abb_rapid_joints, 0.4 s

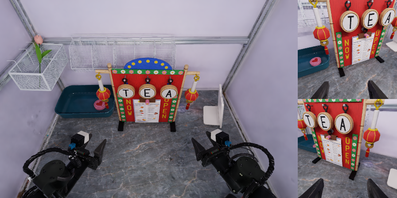R joints 35 19 27 -14 12 0, 223 -200 278, 92 38 -11, 38 -93 0, 62. L joints -33 20 27 -14 -11 0, 225 195 275, 92 -38 -13, -38 -92 -3, 59. Camera -57 18 817, 66 -4 -75, -3 -100 2
T_ROB_R: MoveAbsJ [34.9,19.3,27.0,-14.3,11.9,-0.2], vmax, fine, tool0;
T_ROB_R: g_MoveTo 61.8;
T_ROB_L: MoveAbsJ [-32.9,20.4,26.7,-13.6,-10.6,-0.3], vmax, fine, tool0;
T_ROB_L: g_MoveTo 58.7;

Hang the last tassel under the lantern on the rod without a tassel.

T_ROB_R: MoveAbsJ [34.4,18.5,28.5,-14.9,11.9,0.2], vmax, fine, tool0;
T_ROB_R: g_MoveTo 61.7;
T_ROB_L: MoveAbsJ [-32.8,18.4,27.6,-13.7,-10.7,-1.4], vmax, fine, tool0;
T_ROB_L: g_MoveTo 59.2;
